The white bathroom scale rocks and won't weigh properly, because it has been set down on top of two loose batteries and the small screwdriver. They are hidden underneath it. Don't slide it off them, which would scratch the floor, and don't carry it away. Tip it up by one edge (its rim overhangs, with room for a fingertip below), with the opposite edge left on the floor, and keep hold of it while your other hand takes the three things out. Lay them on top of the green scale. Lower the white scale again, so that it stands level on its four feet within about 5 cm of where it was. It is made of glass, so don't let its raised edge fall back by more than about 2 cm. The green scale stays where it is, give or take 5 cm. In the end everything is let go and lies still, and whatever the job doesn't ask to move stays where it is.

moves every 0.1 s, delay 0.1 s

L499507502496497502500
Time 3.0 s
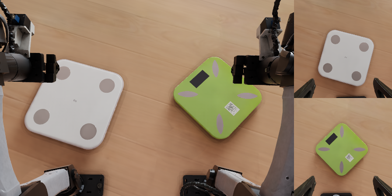C569 R567640320502590545600499497093 L429640323501588547600500497093

L499515503493494504500
L503526506488494506500
L507534507485494508500
L510537507485495510500
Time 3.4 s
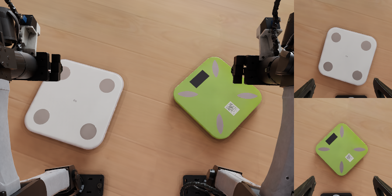C569 R567640320502590545600499497093 L431644324497591541600504498093

L511537505485495511500
L511534503487495513500
L511533503487495515500
L511532501489496517500
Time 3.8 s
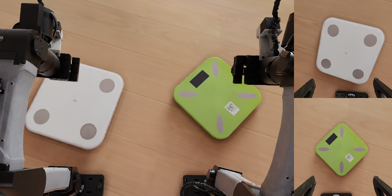C569 R567640320502590545600499497093 L437656327488596526599514496093

L510531500489496518500
L510529497491497519500
L510527497493498520500
L510525495494499522500
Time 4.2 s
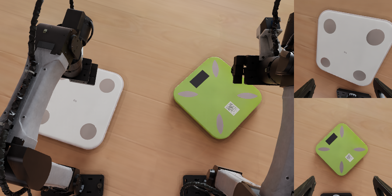C569 R567640320502590545600499497093 L443666328473595516595529492093

L510523496496500523500
L510521496498501523500
L509520495499502524500
L509518495501504524500
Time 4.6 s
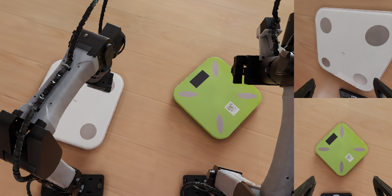C569 R567640320502589545600499497093 L451674328456589514588546486093

L510516495502505525500
L511514495504507525500
L512512495506508525500
L512510495507509524500
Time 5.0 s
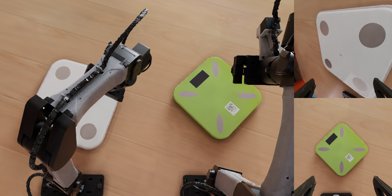C569 R567640320502589545600499497093 L458681326440578520575563479093

L512508495508510523500
L513506495510511522500
L514505495510512522500
L516504495511514521500
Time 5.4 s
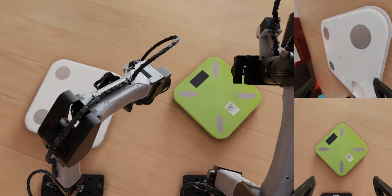C569 R567640320502589545600499497093 L466686324430564533559577475093

L515503495511514520500
L507499497509510516500
L506497498508509513500
L506496498507509512500
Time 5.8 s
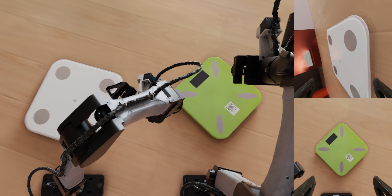C569 R567640320502589545600499497093 L473689322428551548544586475093

L506498496506510512500
L506499495505509512500
L503499496504507511500
L501498497503506510500
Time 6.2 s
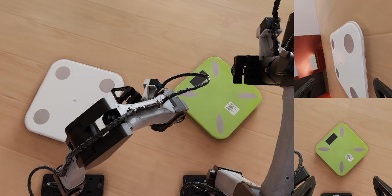C569 R567640320502589545600499497093 L476690321430544556537590476093

L500498496502506510500
L501499495501506510500
L502500495500506510500
L500499496500504509500
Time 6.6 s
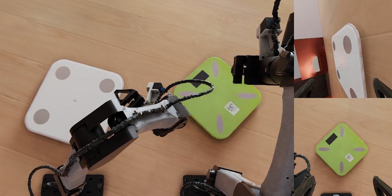C569 R567640320502589545600499497093 L478691320431541560533591476093

L497497497500503508500
L495495498500502507500
L495495499500502507500
L495495499500502507500
L495495499500502507500
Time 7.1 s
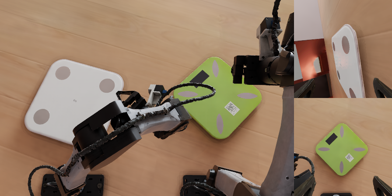C569 R567640320502589545600499497093 L479692320432540561531592476093

L495495498500501507500
L496496498499501506500
L497497499499501504500
L498498499
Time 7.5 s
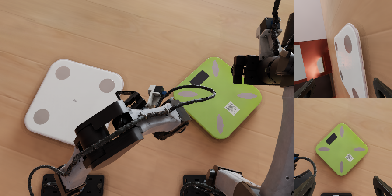C569 R567640320502589545600499497093 L478691319431536562526593476093

hold
hold
hold
hold
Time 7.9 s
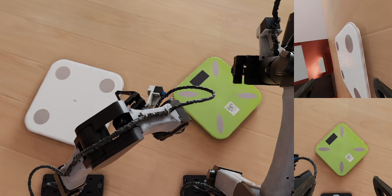C569 R567640320502589545600499497093 L478691319430535562525594475093

L500507503501500498500
L500515505502501496500
L496522507502501496500
L494526509502501496500
L490524511501501497500
L486521514501501498500
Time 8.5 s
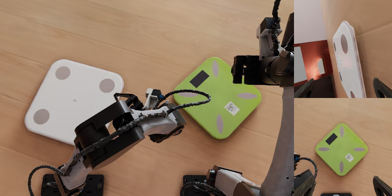C569 R567640320502589545600499497093 L475696319431535564524594475093

L482514515
L482507515502501497500
L490500514503501496500
L493498513503500494500
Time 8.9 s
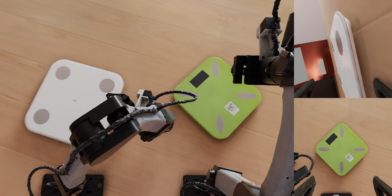C569 R567640320502589545600499497093 L468701321430534563521594472093

L494498511503500495500
L492497509503500495500
L492497509503499495500
L494497508503499495500
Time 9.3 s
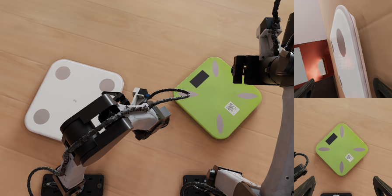C569 R567640320502589545600499497093 L464701323430534563521594472093

L495496507503499495500
L495496506503499496500
L494496506503498496500
L496496506504499496500
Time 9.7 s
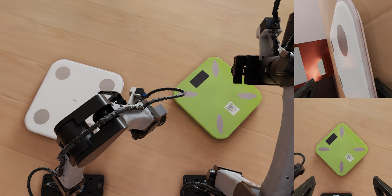C569 R567640320502589545600499497093 L461701323430535562521593472093

L499496506504499495500
L501496505504499495500
L502496506504499495500
L502496506504499495500
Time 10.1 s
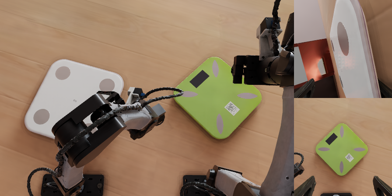C569 R567640320502589545600499497093 L460701323430535562521594472093

L502496506504499495500
L502496505503499496500
L502497503502500497500
L501497502
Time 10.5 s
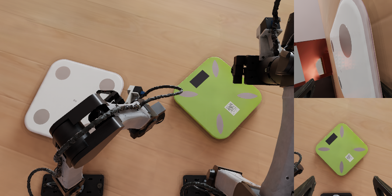C569 R567640320502589545600499497093 L460701324430536562525593474093

L501498502
L500498501
L500498501
hold
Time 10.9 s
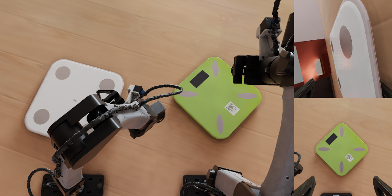C569 R567640320502589545600499497093 L461701324431537562526593474093

hold
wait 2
L500498499503499501482
L500498498505499501482
L500496497506499502471
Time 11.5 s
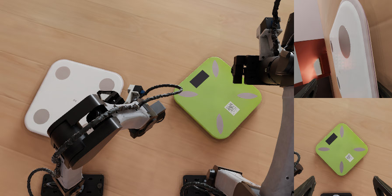C569 R567640320502589545600499497093 L461701324431538562529593475081

L500492497506501505480
L499487497507501508471
L498483497507502510480
L497479498506503512466
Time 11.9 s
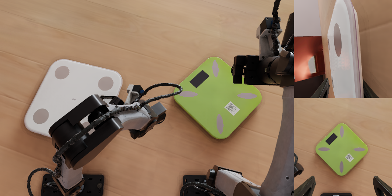C569 R567640320502589545600499497093 L461702323431539561535592482045

L497475500506503513476
L496469503504504513478
L496466505503504511482
L495464506501505508477
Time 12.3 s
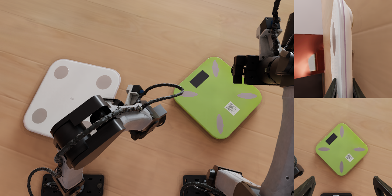C569 R567640320502589545600499497093 L461700322430536562536592487024

L494459506500505506477
L492459506499505504478
L492464505498506504490
L492468505497506503490
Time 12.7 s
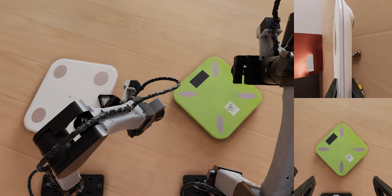C569 R567640320502589545600499497093 L460693323432540562542590487023

L492470505496506503490
R495501509502498500500 L491470506496506502490
R489502519504495499500 L491470506495506501490
R479507527505491499493 L490470506494506500490
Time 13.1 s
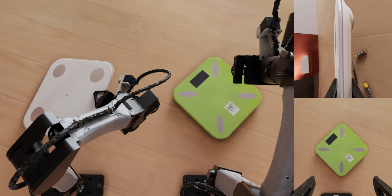C569 R566640320502589545600499498093 L457687323437548561549585484022

R471512531504488500493 L489471507494506500490
R478510524503492500500 L493477506495506502490
R477510523503492500494 L493477506494507501490
R472510523503491500494 L492476507494506498490
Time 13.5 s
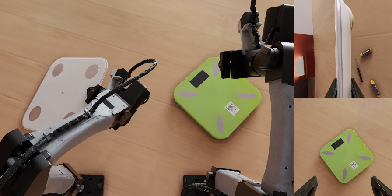C569 R558643327497588547600499510085 L453681324442555560556581480022

R474510520503492500500 L493477507495506498490
R471512520502492500495 L493474509495506495490
R469513519503492500495 L492472510496505494490
R471511517502492500500 L494474511497505494490
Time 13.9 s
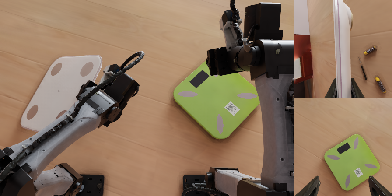C569 R549647332491587548598499520078 L449677324446561558560576476022

R469513516502492501494 L494474511497505494490
R466513516503492501494 L494474511497505493490
R468512513503492501500 L495475510498504493490
R465513511503492501495 L495476510498504492490
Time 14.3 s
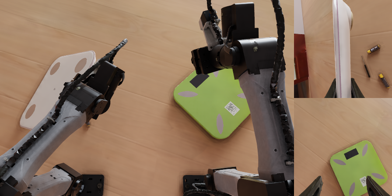C569 R539651336485587548595499531071 L445672326451568555566570473022

R464513511503492501495 L494476510499504492490
R466512509502492501500 L495477510499504492490
R464513508502492501495 L494478510499504492490
R462514507502492501495 L494478511499504492490
